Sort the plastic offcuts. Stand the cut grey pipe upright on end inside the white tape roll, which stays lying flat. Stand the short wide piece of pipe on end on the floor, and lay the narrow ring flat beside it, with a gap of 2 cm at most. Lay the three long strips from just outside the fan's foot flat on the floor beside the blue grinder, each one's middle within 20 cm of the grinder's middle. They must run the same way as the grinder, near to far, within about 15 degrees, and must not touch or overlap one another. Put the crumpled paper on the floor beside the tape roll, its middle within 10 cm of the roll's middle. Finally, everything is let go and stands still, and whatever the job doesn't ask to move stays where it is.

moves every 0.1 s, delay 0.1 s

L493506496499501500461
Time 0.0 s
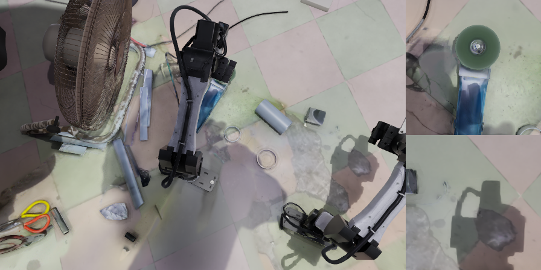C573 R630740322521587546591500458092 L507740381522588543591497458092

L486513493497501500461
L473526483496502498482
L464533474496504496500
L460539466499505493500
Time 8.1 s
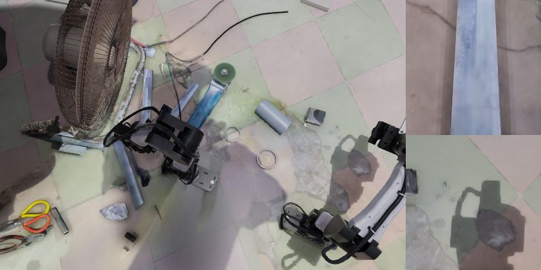C573 R630740322521587546591500458092 L466814359540569560584498446025

hold
L500501500
L500502500
L501503499
L501504499
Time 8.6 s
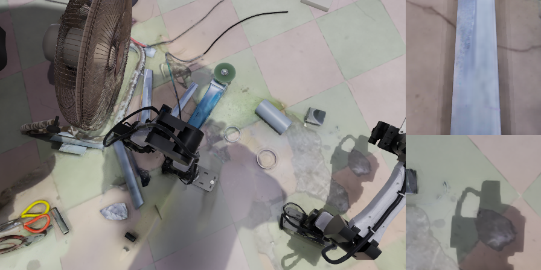C573 R630740322521587546591500458092 L466814359539569561584499446025

L502504498499500499516
L503504498499500498516
L503503498499500499509
L504503498
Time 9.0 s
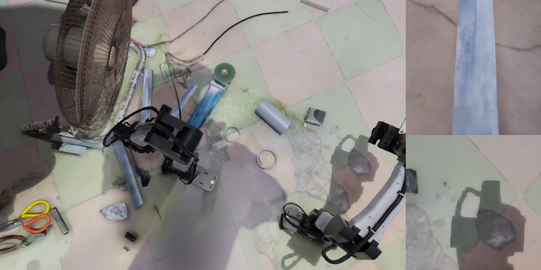C573 R630740322521587546591500458092 L465814360539569561584499446040

L502500496
L501497495
L498490492
L492484490500499501500
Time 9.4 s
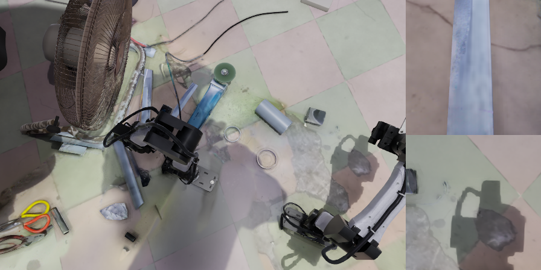C573 R630740322521587546591500458092 L466814359541568560584497447040

L484483490500493504500
L480486491499488506500
L474490491497478505535
L468494490496469502535
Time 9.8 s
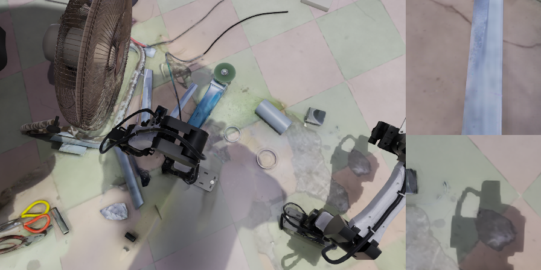C573 R630740322521587546591500458092 L461808357533569565589500454049

L466501486497464497516
L471507482498462492500
L483511483498469490500
L492510486499476490500
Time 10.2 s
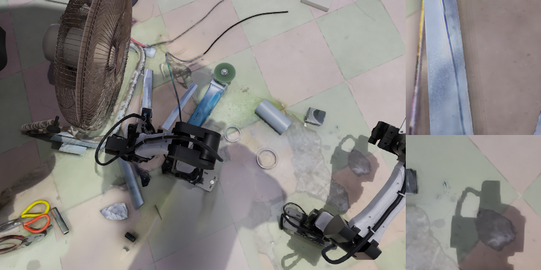C573 R630740322521587546591500458092 L447806354505568573599507487074

L500510490499485491500
L504509492498491493500
L506507495498495495500
L506507495498497496500
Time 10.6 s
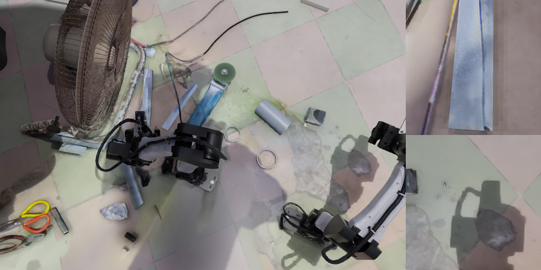C573 R630740322521587546591500458092 L445807352498568574600501501074

L506507495498497497500
L506507496498498497500
L504506497498498498500
L502504497
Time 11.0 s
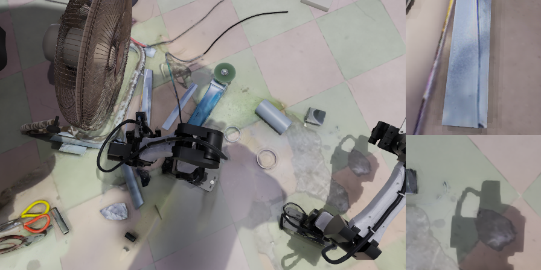C573 R630740322521587546591500458092 L446808352499568573600499503074

L501502498
L499501498
hold
hold
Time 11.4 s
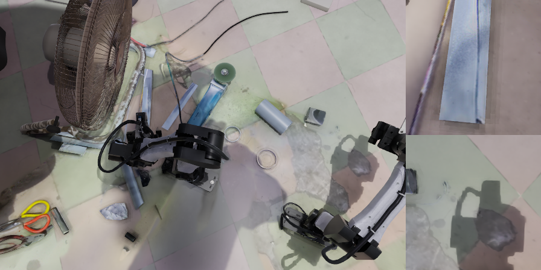C573 R630740322521587546591500458092 L446808351498569572600499504074

hold
hold
L500502504
L500503507
L501507516
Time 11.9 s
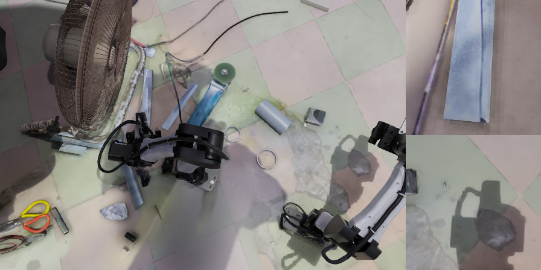C573 R630740322521587546591500458092 L445808351497569572600500504074

L504511524499501496500
L506514526499500494500
L507516525499498493500
L507516517498497493500
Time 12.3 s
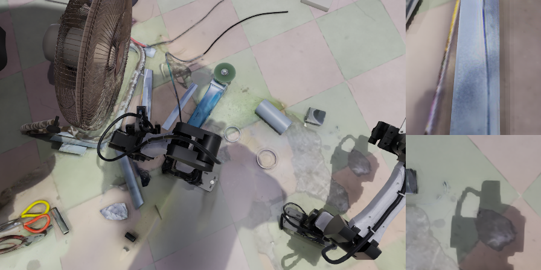C573 R630740322521587546591500458092 L444810358497568573600504501074

L507516510498496492500
L505513504498497494500
L504510502498498496500
L504506501499499497500
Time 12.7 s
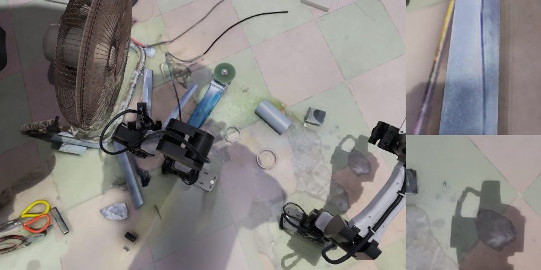C573 R630740322521587546591500458092 L445815362498569573600500503074

L503504501
L504503501
L503502502
L503502502500501499494
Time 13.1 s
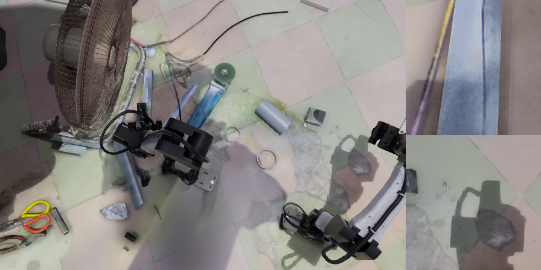C573 R630740322521587546591500458092 L445815362498569572600499504074

L503502501499501499494
L504502501499501499488
L503502501499501499488
L503502500499500499488
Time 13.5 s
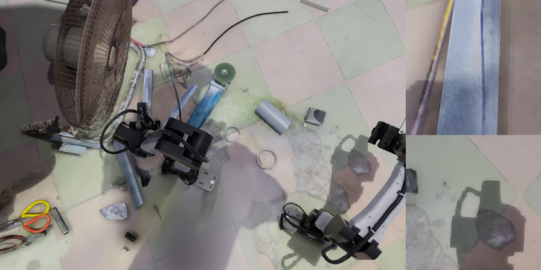C573 R630740322521587546591500458092 L445815363498569572600499504062

L502502499499500499488
L502502499500500499488
L502502499500500499488
L502502499500500499488
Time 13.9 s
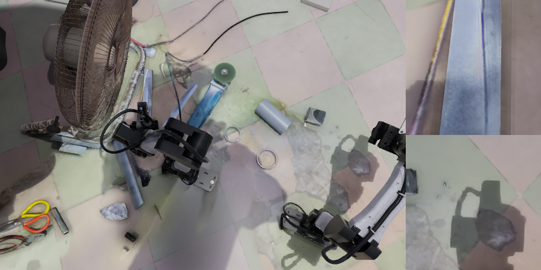C573 R630740322521587546591500458092 L445815363498569572600499504044

L502502499499500499488
L502502499499500499488
L501501499500500499488
L501501499500500499488
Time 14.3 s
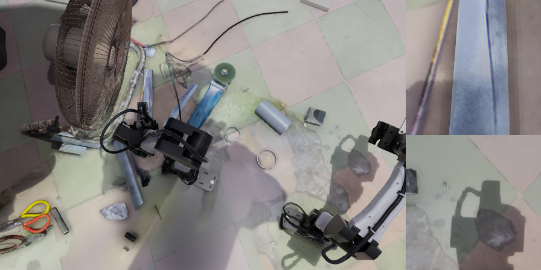C573 R630740322521587546591500458092 L445815363498569572600499504033

L501501499500500499494
L501496499500500499494
L501491499500500499494
L500485498500504500504
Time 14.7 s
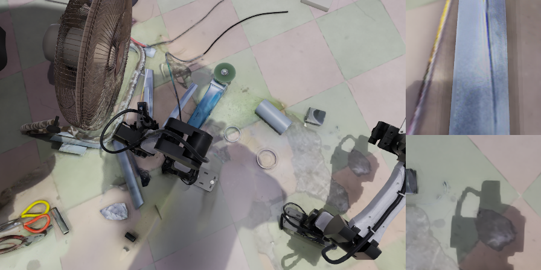C573 R630740322521587546591500458092 L446815363499569572600497503033

L497479498500508503500
L493479499502515507500
L488480499505521511500
L486483501508525513500
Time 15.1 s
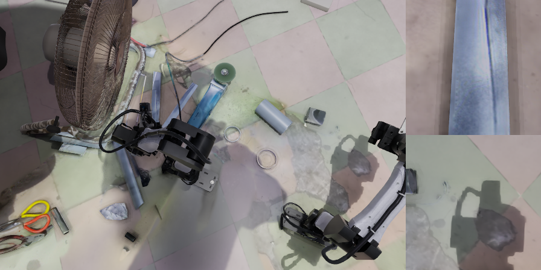C573 R630740322521587546591500458092 L452814359513573567599485497033

L486485502510527514500
L487486503511527515500
L487487503512527514500
L487491507512522514500
